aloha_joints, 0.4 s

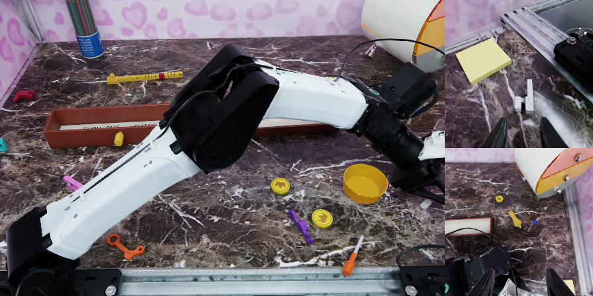R joints -1 55 79 -68 -1 0, 243 -303 323, 70 0 -72, 0 -100 0, 49. L joints -66 154 128 -21 47 38, 150 -321 44, -47 -72 -51, -84 55 0, 33. Camera -219 45 540, 70 1 -72, 0 -100 -2
[-1.155, 2.693, 2.233, -0.359, 0.817, 0.671, 0.36, -0.015, 0.963, 1.372, -1.195, -0.010, -0.005, 0.53]

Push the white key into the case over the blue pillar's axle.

[-1.153, 2.697, 2.242, -0.360, 0.825, 0.672, 0.36, -0.015, 0.963, 1.372, -1.195, -0.010, -0.005, 0.53]
